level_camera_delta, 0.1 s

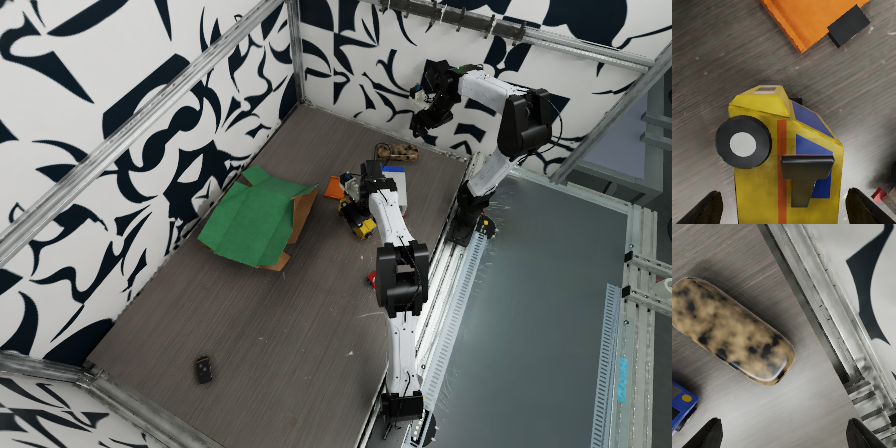R 297 814 834, -15 97 21, 83 1 56, 74. L 68 882 544, -21 93 30, 82 0 57, 77. Camera 944, 0 87 50, 100 0 0

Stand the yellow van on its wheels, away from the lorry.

R500500500500500500501 L497498504504499501499
